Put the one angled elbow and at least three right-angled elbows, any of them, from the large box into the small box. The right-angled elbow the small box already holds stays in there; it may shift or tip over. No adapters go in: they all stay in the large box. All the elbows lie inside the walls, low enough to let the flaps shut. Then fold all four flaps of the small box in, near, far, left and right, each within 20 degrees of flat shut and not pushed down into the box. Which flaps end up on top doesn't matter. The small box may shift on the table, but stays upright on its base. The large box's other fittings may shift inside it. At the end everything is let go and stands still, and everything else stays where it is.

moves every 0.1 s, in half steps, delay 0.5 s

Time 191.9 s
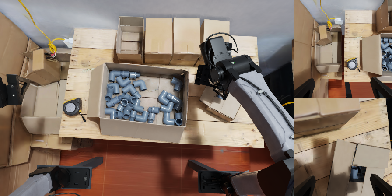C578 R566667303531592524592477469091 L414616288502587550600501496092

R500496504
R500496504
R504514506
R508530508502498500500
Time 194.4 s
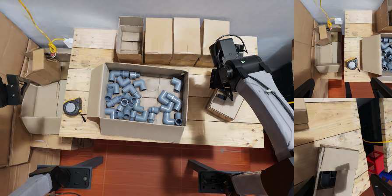C578 R582664298550585517585455471091 L414616288502587550600501496092

R502522502515492517500
R502524502511494515500
R502530502507496514500
R502508502503496510500
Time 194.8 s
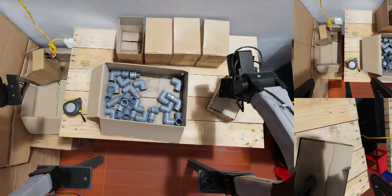C578 R589670291545588516587460471091 L414616288502587550600501496092

R502484504501496510500
R500456498501498510500
R498428494501498512500
R486420469503498522500
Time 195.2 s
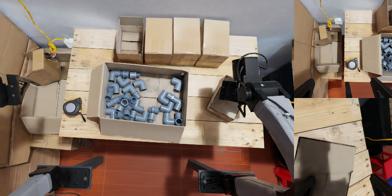C578 R590672291541588522589466471091 L414616288502587550600501496092

R478424441504500532500
R475440424502500534500
R471452424500500536500
R470470430498500534500
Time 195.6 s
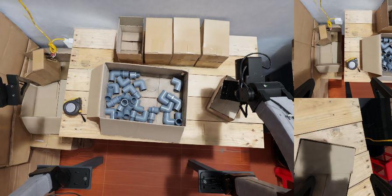C578 R590670292539589524590468470091 L414616288502587550600501496092

R470480436496500532500
R473484442498502528500
R475488446496502526500
R481494457497502522500
